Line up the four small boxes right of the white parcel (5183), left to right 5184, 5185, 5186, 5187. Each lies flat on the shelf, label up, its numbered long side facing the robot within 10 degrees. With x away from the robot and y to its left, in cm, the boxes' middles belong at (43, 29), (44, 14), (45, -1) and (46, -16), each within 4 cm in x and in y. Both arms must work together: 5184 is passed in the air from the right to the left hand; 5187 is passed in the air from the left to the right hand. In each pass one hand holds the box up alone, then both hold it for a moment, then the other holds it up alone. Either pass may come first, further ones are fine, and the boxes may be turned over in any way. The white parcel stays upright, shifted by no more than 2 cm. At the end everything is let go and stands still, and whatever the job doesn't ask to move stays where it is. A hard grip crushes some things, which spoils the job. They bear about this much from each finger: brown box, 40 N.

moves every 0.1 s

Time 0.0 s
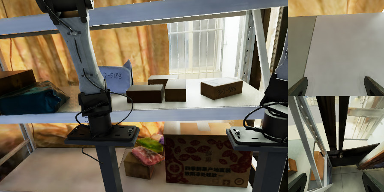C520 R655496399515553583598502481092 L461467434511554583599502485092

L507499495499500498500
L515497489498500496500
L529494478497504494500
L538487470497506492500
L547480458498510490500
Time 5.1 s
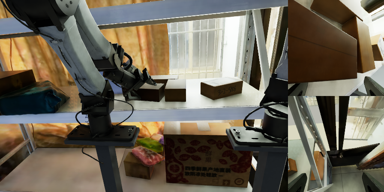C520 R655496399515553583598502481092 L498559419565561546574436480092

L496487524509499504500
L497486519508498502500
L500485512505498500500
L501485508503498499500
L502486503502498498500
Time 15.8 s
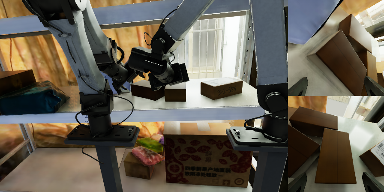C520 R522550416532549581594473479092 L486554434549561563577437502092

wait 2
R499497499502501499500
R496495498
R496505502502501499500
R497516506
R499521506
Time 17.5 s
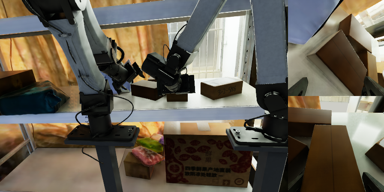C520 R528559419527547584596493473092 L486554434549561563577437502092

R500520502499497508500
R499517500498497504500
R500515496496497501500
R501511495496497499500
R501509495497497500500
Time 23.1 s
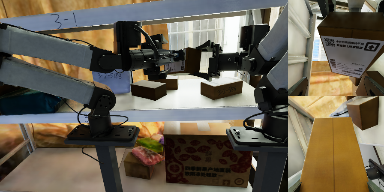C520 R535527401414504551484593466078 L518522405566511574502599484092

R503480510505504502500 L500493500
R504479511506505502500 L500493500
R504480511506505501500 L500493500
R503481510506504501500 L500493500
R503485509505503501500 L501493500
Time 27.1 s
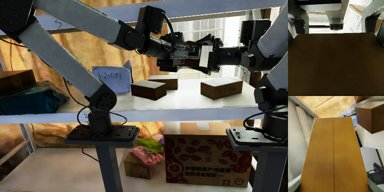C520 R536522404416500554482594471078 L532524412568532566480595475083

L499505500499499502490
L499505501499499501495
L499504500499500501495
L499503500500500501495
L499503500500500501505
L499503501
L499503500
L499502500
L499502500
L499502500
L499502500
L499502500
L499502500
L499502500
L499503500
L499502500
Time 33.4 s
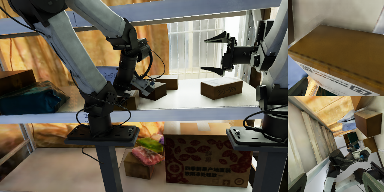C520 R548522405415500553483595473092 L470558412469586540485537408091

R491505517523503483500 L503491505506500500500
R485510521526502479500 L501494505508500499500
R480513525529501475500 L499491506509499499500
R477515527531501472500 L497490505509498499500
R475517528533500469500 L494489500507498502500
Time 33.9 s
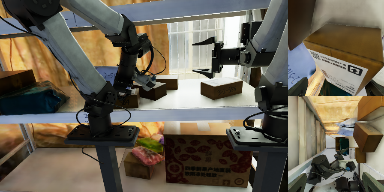C520 R540526413414505551508600502092 L472554415471582548486546413091

R474517529535500466500 L492486498507498505500
R473519530536500464500 L490485494507498507500
R473520530536499463500 L489483493508499508500
R474522529535499462500 L489481493510500508500
R475523527535498462500 L489480493511500509500
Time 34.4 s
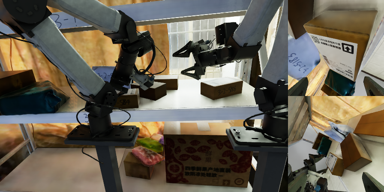C520 R527533422417520551544580540092 L469548412464575555479551417091

R474524525533496462500 L488479489510501508500
R474526524530495462500 L486477486508503508500
R473527520526494465500 L484477487507501503500
R474527516522494469500 L483478489506499499500
R477527511515494475500 L488486494504498499500
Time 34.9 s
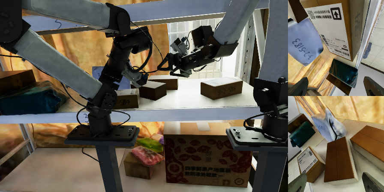C520 R516541429422535553563544564092 L464541406461569561472554421091

R481527507509494480500 L493493497
R489520504506496487500 L496498499
R495513501503498492500 L496499499
R498509499501499495500 L497499499
R497507498500499497500 L497499499
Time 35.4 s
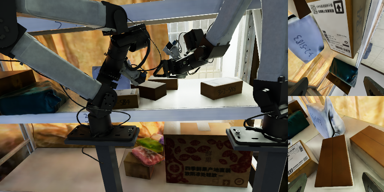C520 R512546431426541553566528570092 L463539405461568562473556422091

R497507498500499497500 L498499499
R497507497
R498507498
R499505498
R499503499
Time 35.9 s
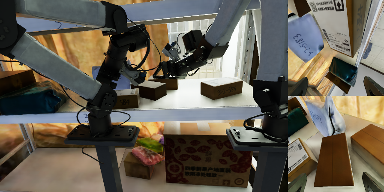C520 R511548431427543552566526571092 L462539405460568562474557422091

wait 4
R497501499
R495502497
R494512500
R495522504501501499500
R496524504
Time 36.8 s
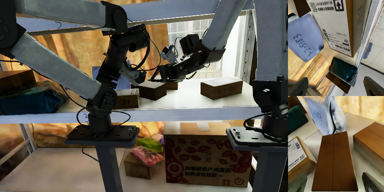C520 R509552431427544552566525571092 L462539405460568562474556422091

R497520502500501499500
R497509499
R497504497500501501500
R498501496501502500500
R500501497503502497500
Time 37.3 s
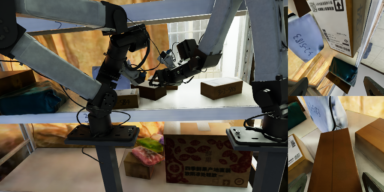C520 R506555432427544553566523572092 L462539405460568562474556422091

R501505497506502493500
R501508496510502489500
R500514496511501487500
R501520497512501487500
R502525497508501489500
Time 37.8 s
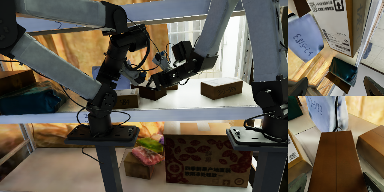C520 R504557432432544559567506574092 L462539405460568562474556422091

R502527495505501490500
R503518495503501494500
R505510496502501497500
R505507495
R505507495
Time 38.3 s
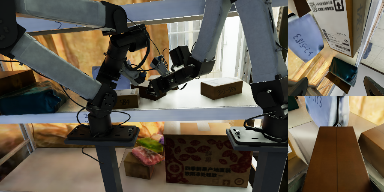C520 R503561432434544561568499574092 L462539405460568562474556422091

R505508494499500498495
R505508494499500499495
R505507494499500499490
R504506494499500499490
R503505496499500499490
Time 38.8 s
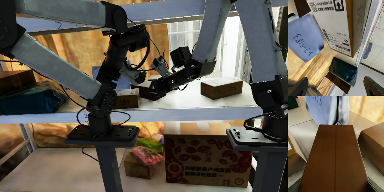C520 R504562432435544561568498573081 L462539405460568562474556422091

R502504497498500499490
R502504497498500499490
R502504497499500499490
R502504497499500499495
R502504497498500499495
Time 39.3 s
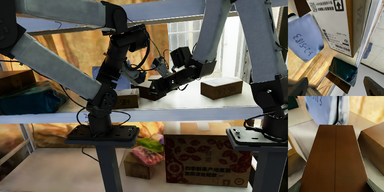C520 R504562432435544562568498573078 L462539405460568562474556422091

R502504497498500499495
R502504497499500499505
R501502498
R501503498
R501503499
R501502499
hold
hold
R500502500
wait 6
R499493497500497501500 L510500501499505496500
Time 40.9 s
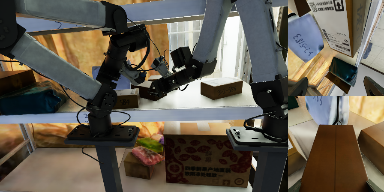C520 R504562431435544562568498573078 L462539405461568562473557422091

R498485494500494502500 L520500502498510492500
R500477491500490505500 L537499503498517484500
R501469489500487509500 L550499503498522478500
R504454491498486518500 L562504500498526472500
R506439493496487525500 L568509496497529469500
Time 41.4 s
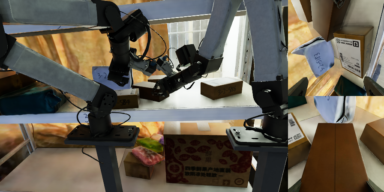C520 R508561426429548552561505579078 L480536409497569572477570432091

R515429497491492532500 L568518493495531469500
R523421500487496537500 L565528489493533470500
R528432501480501537500 L559528492494533472500
R528448499473503535500 L553525494494532472500
R522460497469504533500 L545518495495532474500
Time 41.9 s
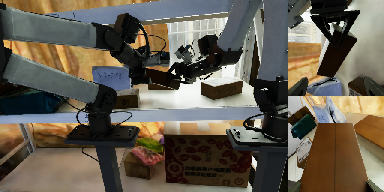C520 R521549425418535546558547566078 L504537413550553568492582443091

R518463497468505531500 L539514493495532476500
R511461497468505530500 L532510490495533476500
R508459497468505530500 L526506487496533476500
R505458497468505529500 L518503484496532477500
R504459496467505528500 L512501481496532478500
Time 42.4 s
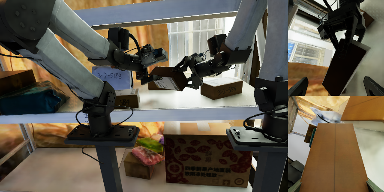C520 R526547423415532542546584530078 L513534419579530553503585448091

R503458496467505528500 L504500482497529481500
R503458496467505527500 L499500482497526484500
R504459497466505527500 L497501483497520488500
R505460498466505526500 L496500485499516491500
R505460498467504525500 L497503486498511494500
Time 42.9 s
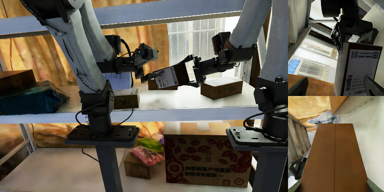C520 R528543420411528537521595478078 L512530420594511534507588453091

R505460498468504524500 L498505487497508497500
R505462498473503522500 L499507488496505498500
R505463499477502519500 L498507490496503499500
R504467500484501515500 L497508492496502500500
R503467501491500512500 L497509492496502500500
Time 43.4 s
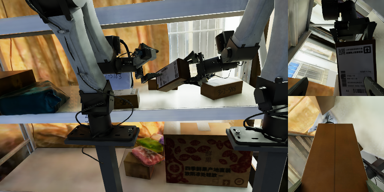C520 R529541418409525534499579439078 L513530419595508529507587452091

R503467503498500509500 L497507493497502500500
R502469503502499507500 L498506493
R502471504504499506500 L499504495
R502472504505498505500 L500503497
R502472504506498505500
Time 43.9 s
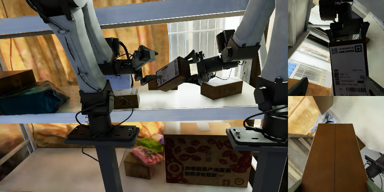C520 R530539418409523534494574433078 L512531417596509527506586449091

R502472504507498505500
R501475504507498504500
R500481503506498502500
R500487504504499501500
R500490505504500500500
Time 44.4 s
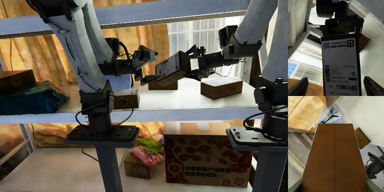C520 R530534418407518533492576436078 L512531417596509527506586449091

R500494504
R500498503
R500499502
R500500502
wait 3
L500503501498500499500
L501505501495500497500
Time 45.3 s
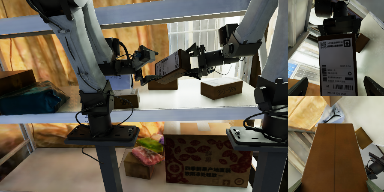C520 R530532419407518533492577437078 L512531417596508527506587450091

L501508504494499497500
L501510506492498497500
L507510506494499498500
L514511505495500499500
L517509503496501499500
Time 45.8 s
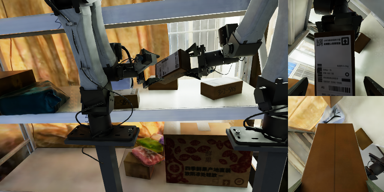C520 R530532419408518534492577437078 L514535418596507526508585448091

L517506504498501499500
L512498508
L508491511500499499500
L505485514502499499500
L505481515504500500500
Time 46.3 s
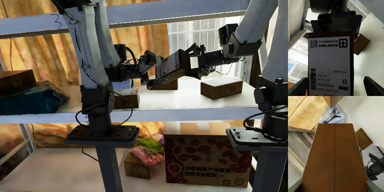C520 R530532419408518534492577437078 L517536419596508525508583445091

L506482513503501501500
L506483511504502501500
L507486510504503502500
L507488509504503503500
L513489510502504504500
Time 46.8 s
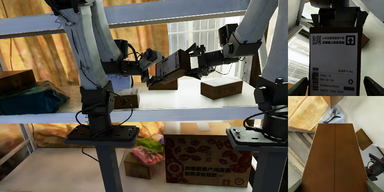C520 R530533420408518535492578437078 L518536422596515524503579439091

L518490510501505504500
R499499498 L522496507500506503500
R497499495500497501500 L523503503499506503500
R495498493500495502500 L518505501499505502500
R493498491500493502500 L514503498499505501500
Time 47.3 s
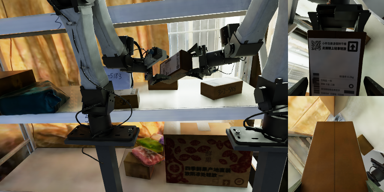C520 R533534422411520540490578438078 L522537426596520522498578438091

R492497489500493502500 L512502495499506500500
R492496490500493502500 L512500494499506500500
R493496491500494502500 L512500494499506500495
R493496491501494502500 L512499494499506500495
R493496492501494502500 L511499494499506499490
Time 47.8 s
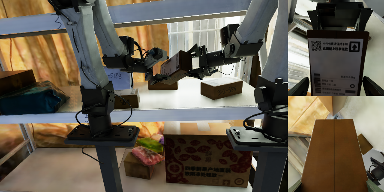C520 R533534422410520539490577437078 L523537426595520522498579438086

R493496492501494502500 L511500493498506499490
R493495492501494502500 L511501492498506500490
R493495492501494502500 L511501492498506500490
R493495492501494502500 L511501492498506499495
R493495492501494502500 L511500492498506499495
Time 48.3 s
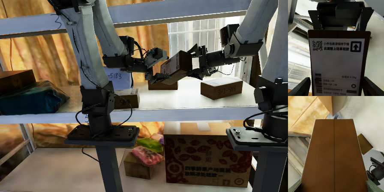C520 R533534422410520539490577437078 L523537426595520522498579438083

R493495492501494502500 L511501492498506500495
R493495492501494502500 L511501492498506500505
R493495492501494502500 L511501492498506499500
R493495492501494502500 L511500492498506499500
R493495492501494502500 L511501492498506500500
R493495492501494502500 L511501492498506500500
R493495492501494502500 L511501492498506499500
R493495492501494502500 L511500492498506499500
R493495492501494502500 L511501492498506500500
R493495492501494502500 L511501492498506500500
R493495492501494502500 L511501492498506499500
R493495492501494502500 L511500492498506499500
R493495492501494502500 L511501492498506500500
R493495492501494502500 L512500490499508499514
R493495492501494502500 L512499488500510499509
R493495492501494502500 L503495486501509499506
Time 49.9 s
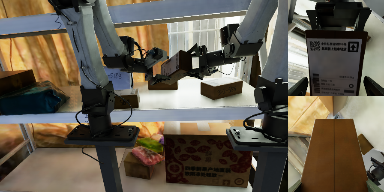C520 R533534422410520539490577437078 L523537426595521522497578438091

R493496491501494502500 L493489485501507498500
R493497491501494502500 L489487485499506497500
R496498495501497501500 L489491487498504497500
L490495488499502496500
R502502501 L490498489500499494500
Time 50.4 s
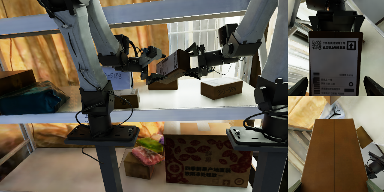C520 R529532418406517531493577437078 L518535421597518519497578438091

R504502504500503499500 L487500489502497493500
R507504507500506498500 L485501489502495492500
R508505510499507497500 L487497491504496493500
R508505510499507497500 L490495494504498494500
R506504509499507498500 L495497497501499496500
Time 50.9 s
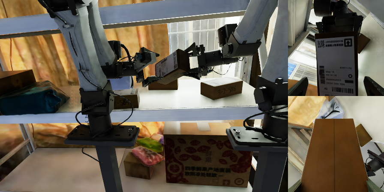C520 R529532417406517529494578437078 L513533418596507526508586449091

R505503508500506498500 L498501498498500498500
R504502505499504499500 L499502499496501499500
R503502503 L499501500497501499500
R503501501
hold
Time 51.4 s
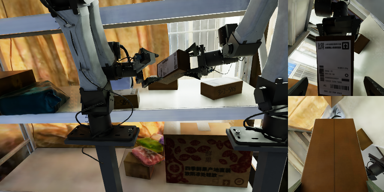C520 R530532419407518533493578438078 L513533417596506526508585448091

hold
hold
hold
hold
hold
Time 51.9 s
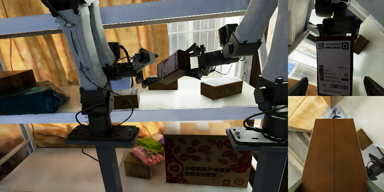C520 R530533419408518534492578437078 L513534417597506525509584446091

L502502506501494501500
L503505512502489502500
L505508512501487502500
L507510508500488502500
L512513506499491502500
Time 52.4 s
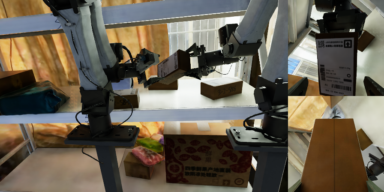C520 R530533419408518534492577437078 L515534419594506533512586451091

L516515505498494502500
L516514505498497501500
L514509505
L510502506500498500500
L506496506
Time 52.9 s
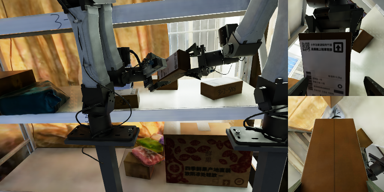C520 R530533419407518533492577437078 L520539420594508534512585449091

L505489510503499500500
L505484512504500499500
L505477513506500500500
L505476514506500500500
L506478511506502502500
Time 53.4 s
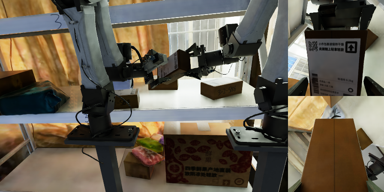C520 R530532419407518533492577437078 L521536423593510534511584447091

L507483509504503503500
L507486506504504504500
L507486506504504505500
L509488506504505505500
L511488505505505504500
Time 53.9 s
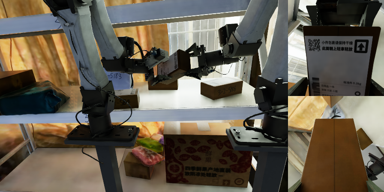C520 R530532419407518533492577437078 L522536425593519530503580441091

L512490505504505504500
L512492505503504505500
L515498501502505505500
L516504498501506504500
L512504498502504503500
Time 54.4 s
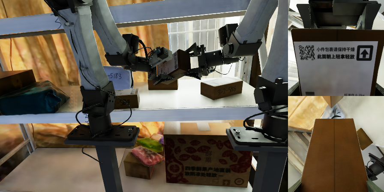C520 R530532419407518533492578437078 L526537426594525524495578438091

L508501500502502502500
L506497501503501501500
L506496501503501501500
L505496501503501501495
L505496501503502501495
